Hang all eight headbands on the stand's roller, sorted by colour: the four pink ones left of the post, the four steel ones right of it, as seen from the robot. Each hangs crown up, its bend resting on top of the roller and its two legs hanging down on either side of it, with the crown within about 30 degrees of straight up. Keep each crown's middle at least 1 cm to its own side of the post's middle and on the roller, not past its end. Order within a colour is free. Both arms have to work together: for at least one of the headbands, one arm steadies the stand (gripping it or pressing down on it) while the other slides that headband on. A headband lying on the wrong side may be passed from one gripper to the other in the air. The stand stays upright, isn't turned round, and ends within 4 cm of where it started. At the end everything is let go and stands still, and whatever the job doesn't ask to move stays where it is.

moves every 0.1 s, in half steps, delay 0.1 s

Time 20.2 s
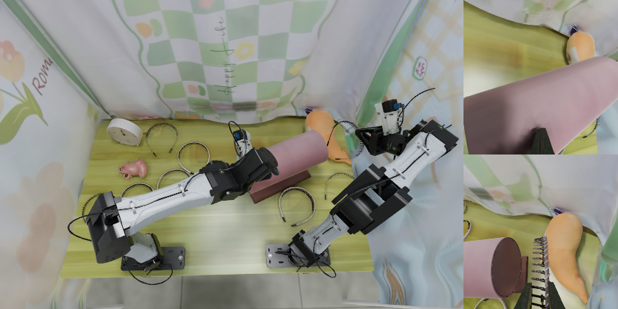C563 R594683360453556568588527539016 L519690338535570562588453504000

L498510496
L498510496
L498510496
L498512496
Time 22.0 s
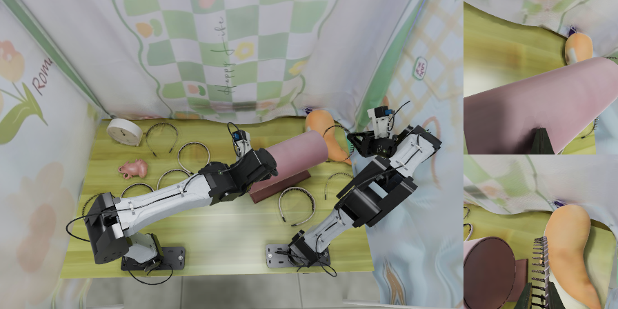C563 R592698364446553566584540536016 L519690338536569563587451504000

R434512485494502513490 L500516497
R432488478496500507490 L500516497
R443452483 L500516497
R457436489 L500516497
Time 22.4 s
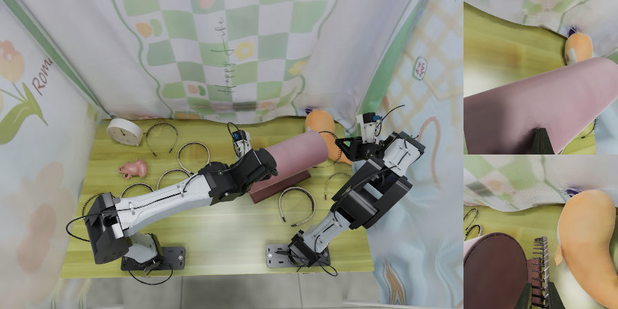C563 R584701362443552564581547534016 L519690338536569563587451504000

R468424491 L500516497
R479410497 L500516497
R485410503505500494490 L500516497
R486418501507500492490 L500516497
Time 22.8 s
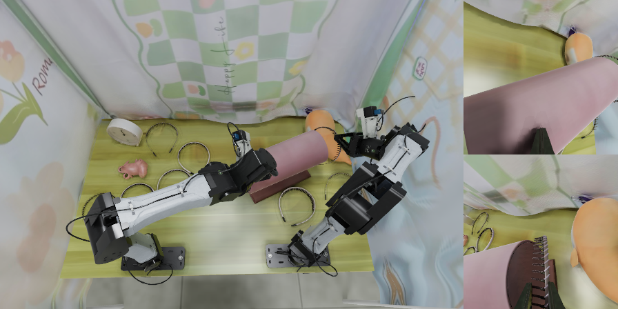C563 R581691361442552563580550533016 L519690338536569563587451504000

R484446500504500495490 L500518497
R487466500 L500518497
R487480500 L500518497
R486482498 L500518497496504505500
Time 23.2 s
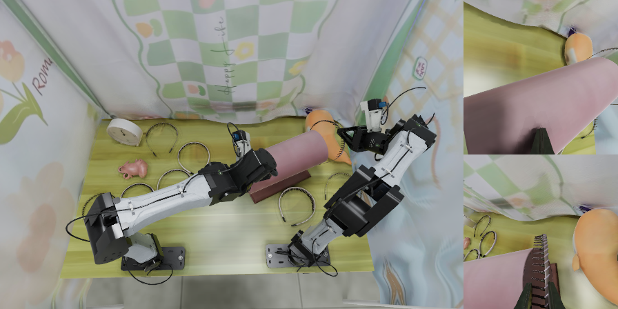C563 R581685361443552564581548533016 L519690338536569563587451504000

R487482500 L500518497496504505500
R486482498 L500516497
R489484498 L500518497
R494488498 L500518497
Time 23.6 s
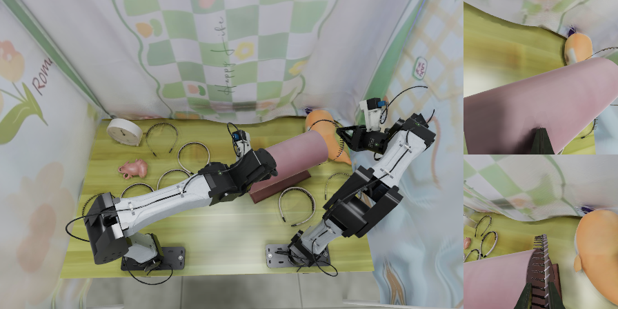C563 R580683361443552564581548534016 L519690338536569563587451504000

R498496499 L498518499
L498518499
L498518499
L498518499
R482502493502500494490 L498518499
R465502486506500487490 L498518499
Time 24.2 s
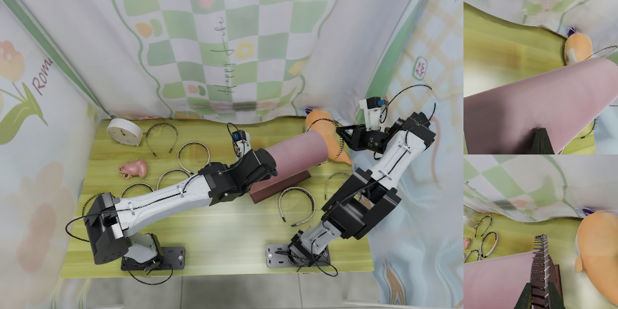C563 R579682361444552564582546534016 L519690338536569563587451504000

R451506477509500474490 L498518499
R450514473511500469490 L498518499
R455528472509502465490 L498518499
R460538473507504464490 L498518499
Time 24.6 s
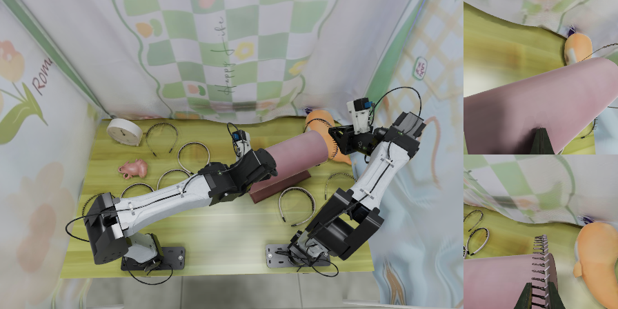C563 R571679358452553570588527540016 L519690338536569563587451504000

R458550472505506467490 L498518499
R457556471502506470490 L498518499
R449558467496508480490 L498518499
R444554467494508489490 L498518499
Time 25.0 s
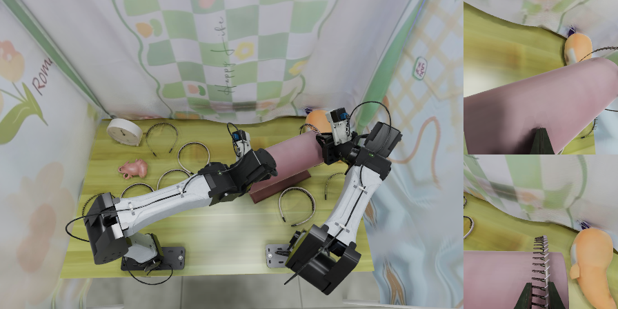C563 R561682354463555575590504542016 L519690338536569563587451504000

R441544467491508495490 L498518499
R439540466490510499490 L498518499
R450538473492510501490 L498518499
R461542477490512502490 L498518499
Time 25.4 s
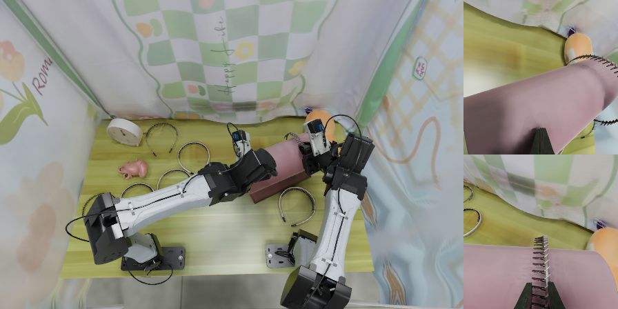C563 R548684348464556575590499544016 L519690338536569563587451504000

R488540490490512502490 L498518499
R504538498489512501490 L498518499
R513534503489510501490 L498518499
R510532504492508501490 L498518499
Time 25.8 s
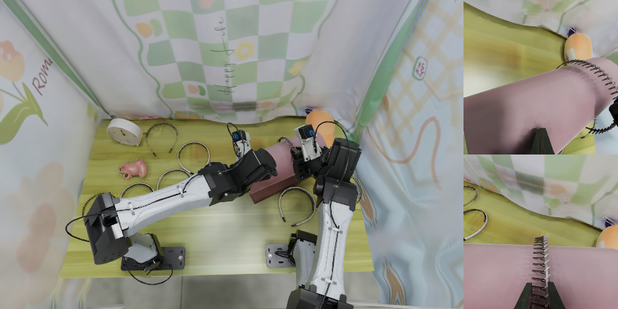C563 R544685345465556575591500542016 L519690338536569563587451504000

R510532504493506499490 L498520499
R510532504493506499490 L498520499
R509526502493504499490 L498518499496502505500
R506516502 L498518499496502505500
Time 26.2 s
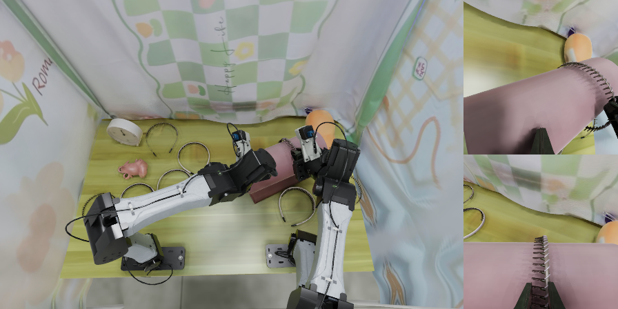C563 R545688345467557575592501540016 L519690338536568563587451504000

R504508501 L498520499496502505500
R503504500 L498520499496502505500
L498518499496502505500
L498520499496502505500
